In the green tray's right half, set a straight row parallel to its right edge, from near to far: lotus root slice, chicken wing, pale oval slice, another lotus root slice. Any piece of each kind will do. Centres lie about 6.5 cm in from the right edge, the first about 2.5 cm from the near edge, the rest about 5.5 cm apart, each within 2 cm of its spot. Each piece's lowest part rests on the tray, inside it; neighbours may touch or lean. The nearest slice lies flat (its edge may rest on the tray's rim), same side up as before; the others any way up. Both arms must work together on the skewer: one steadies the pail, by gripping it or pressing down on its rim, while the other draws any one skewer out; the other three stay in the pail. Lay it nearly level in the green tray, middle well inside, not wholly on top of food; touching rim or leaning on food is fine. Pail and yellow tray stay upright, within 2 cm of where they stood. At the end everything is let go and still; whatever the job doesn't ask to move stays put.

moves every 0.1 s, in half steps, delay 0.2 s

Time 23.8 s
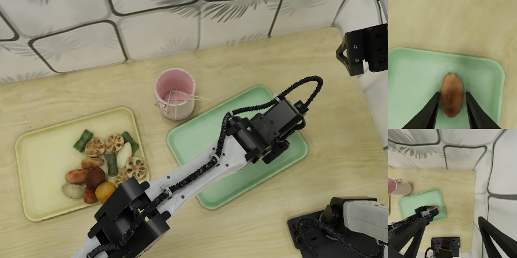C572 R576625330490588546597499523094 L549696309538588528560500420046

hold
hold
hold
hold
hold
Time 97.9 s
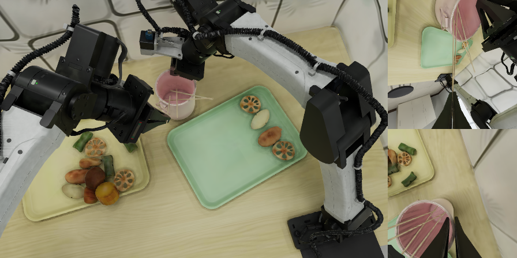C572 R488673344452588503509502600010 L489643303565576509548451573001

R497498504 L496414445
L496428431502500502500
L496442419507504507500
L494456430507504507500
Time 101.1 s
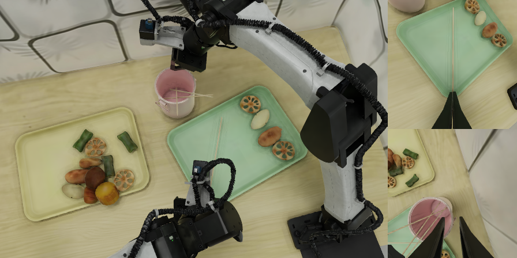C572 R489665346452587504509500600027 L511687272527582551596478484001

R520456485 L518510543518496491500
R518464487 L520504541516496490500
R518468489 L516504539513494492500
R516466490 L515500537513494492500
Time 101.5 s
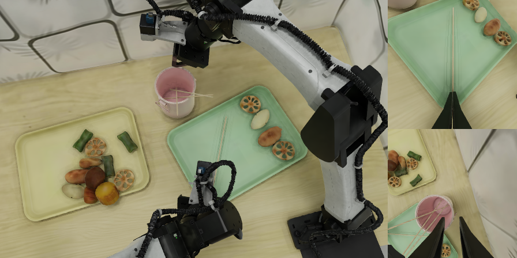C572 R490661345452588504509501600027 L512692274529580553596478481001

R514466490 L511500536513494492500
R513466492 L509502534513494494500
R511468494 L511504536513494494500
R507470493 L511504536511494494500
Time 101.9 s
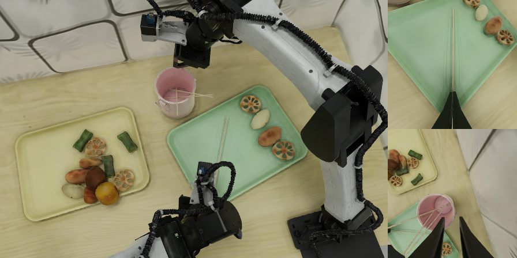C572 R491661345453588503509502600027 L512695274530579553595477481001

R503478494 L509502532511494494500
R501490496 L508498529509494495500
L506496529509494495500
R498506500 L506496529509494495500
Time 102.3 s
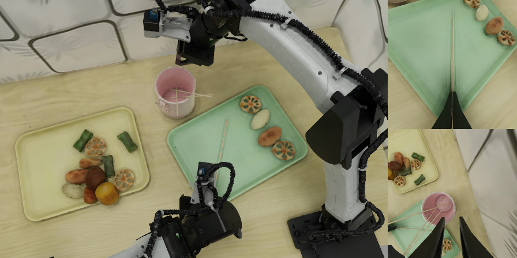C572 R493657344452587504509501600027 L513696275530578554595477481001

R500508502 L506496529509494497516
R500506502 L506496529509494495516
R500508502 L506494527509496497510
R500506502 L503494521506496499500
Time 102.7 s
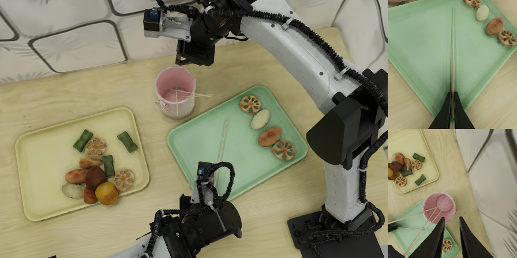C572 R493656344451587504509501600027 L513697276530578555595476481011

R498506500 L502494512
R500506502 L503494507
R500506502 L506496503
R500506502 L506496503
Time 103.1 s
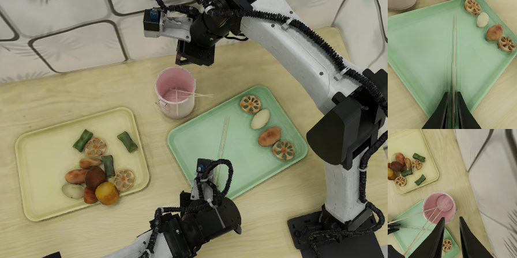C572 R493656344451587504509501600027 L513696278530576558595476482016

R498506500 L504496501
R500506500 L504496499
R500506502 L502496498
R500506500 L502496498
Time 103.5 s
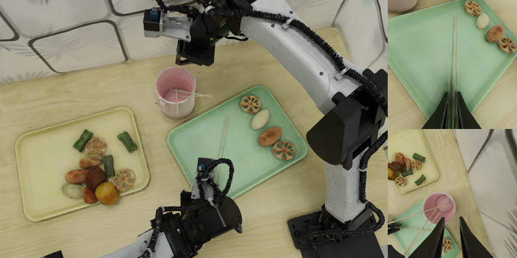C572 R493656344451587504509501600027 L514696279529576558596476483016

R500506500 L502496498
R500506500 L502496498
R500506500
R500506502
R500506500
R500506500
R500506500
R500506500 L500480498
R498504502 L500462498
L497428491500502498508
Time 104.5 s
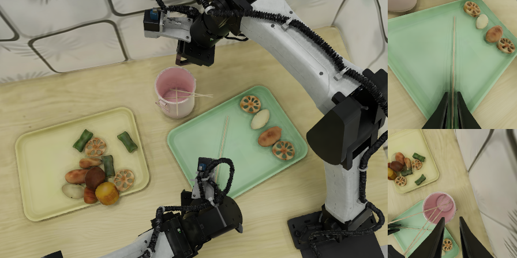C572 R493657344452587503509501600027 L514696279529576558596476483016

L494398485501502496508
L493390481501502496509
L491404480500500498505
L487448480
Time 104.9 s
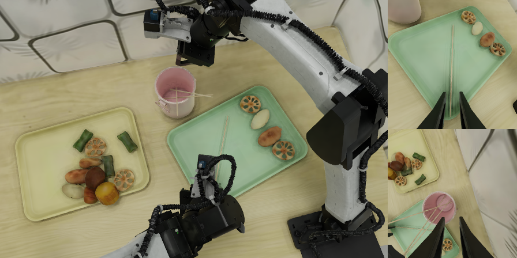C572 R493657344452587503509501600027 L513687279530576558595476483024

L485482480
L488496484
L494494489
L499490492
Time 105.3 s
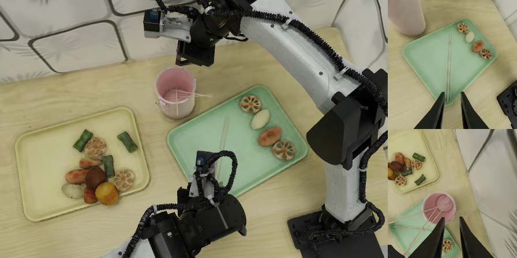C572 R493657344452587503509501600027 L512678278529576558596477482028

L501488492
L501488494
L501490496
L498494500
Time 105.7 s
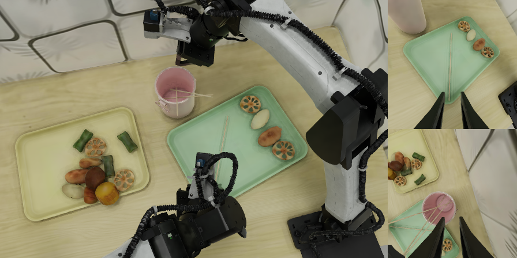C572 R493657344452588503509501600027 L512678277529577557596477482028

R500496500
hold
hold
hold
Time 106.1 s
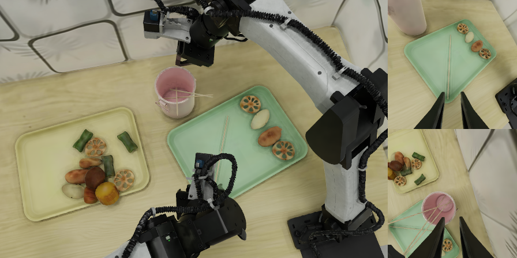C572 R493657344452588503509501600027 L512677277530576558595476483028

hold
hold
hold
hold
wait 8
